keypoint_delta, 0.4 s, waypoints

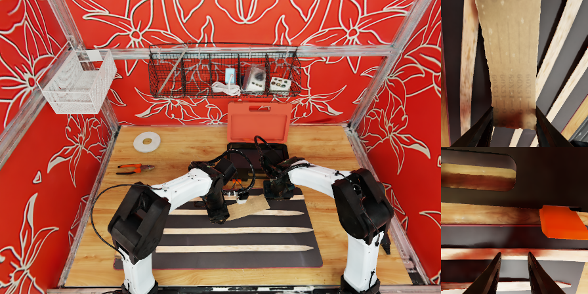R 199 856 473, 1 98 18, 100 -2 1, 38. L -14 823 387, 14 99 -2, 28 -6 -96, 58. Camera 875, -1 76 65, 100 1 0

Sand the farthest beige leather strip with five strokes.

R502509497503500500494500499 L509499439500505543467496493
